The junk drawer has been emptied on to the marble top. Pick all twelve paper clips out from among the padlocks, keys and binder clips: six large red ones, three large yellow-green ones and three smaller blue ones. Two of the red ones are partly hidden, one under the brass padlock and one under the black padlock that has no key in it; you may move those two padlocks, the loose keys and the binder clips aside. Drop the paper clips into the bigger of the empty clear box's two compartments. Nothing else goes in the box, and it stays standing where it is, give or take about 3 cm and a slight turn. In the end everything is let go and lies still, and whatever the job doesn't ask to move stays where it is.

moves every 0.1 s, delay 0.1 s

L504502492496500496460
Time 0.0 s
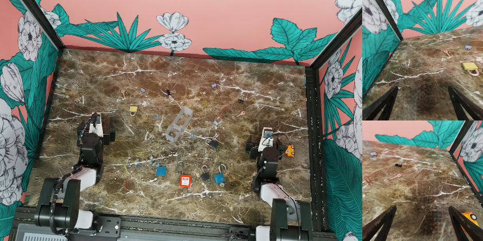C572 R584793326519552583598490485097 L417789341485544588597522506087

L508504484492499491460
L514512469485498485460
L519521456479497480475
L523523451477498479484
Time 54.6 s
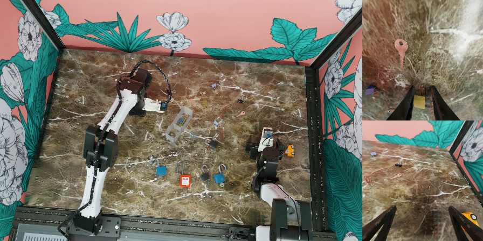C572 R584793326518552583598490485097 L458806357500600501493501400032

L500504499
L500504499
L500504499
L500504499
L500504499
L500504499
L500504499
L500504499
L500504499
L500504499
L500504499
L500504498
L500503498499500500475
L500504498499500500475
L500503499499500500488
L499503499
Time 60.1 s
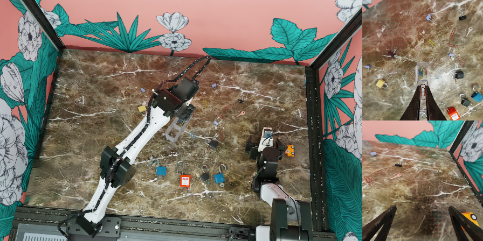C572 R584793326518552583598490485078 L504775348520595525584497446016

R500500500500500500460 L500500500501500500513
R500500500500500500474
R500500500500500500484 L501502500
L501503501
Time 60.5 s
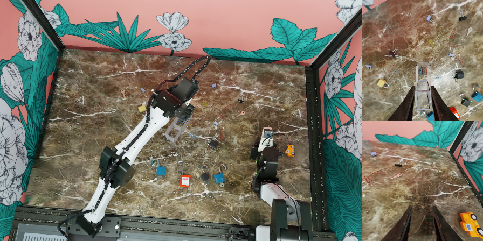C572 R584793326518552583598490485033 L504775348520595526584497446029

L501503501
L501503500
L501502500
R498492507500502504500 L499480507506499495500
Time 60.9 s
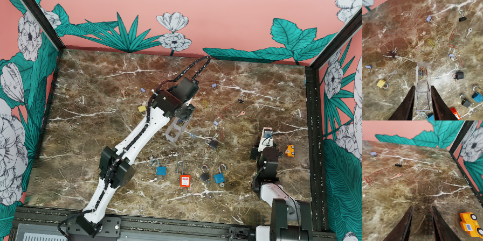C572 R584793326518552583598490484033 L504775348520594526584497446029

R495484513499505509500 L497458514513498489500
R490491514492509515500 L475449515515494487500
R485502511485512520500 L456446517517490487500
R483509508480513520500 L431462513513486490500
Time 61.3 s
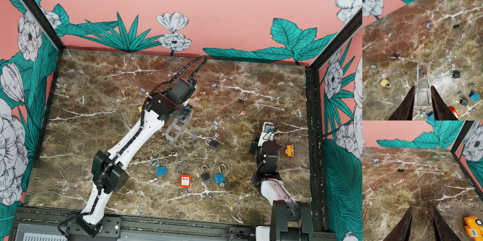C572 R580788332516556581598501481033 L498765347525590535586496448029

R483513505479514519500 L419479509510484493500
R483514506478514517500 L415496503507483495500
R483513505478515515500 L416503499507482495500
R484511506478516513500 L417505498508481495500
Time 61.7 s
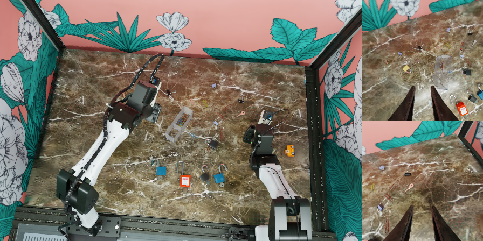C572 R574787339512570570594515470033 L468762345521587545594495466029

R484509506479517512500 L417504498510480495500
R484510505478518510500 L417507496509479496500
R485510504478518508500 L418512492508478497500
R485510503478519507500 L428518489504480498500
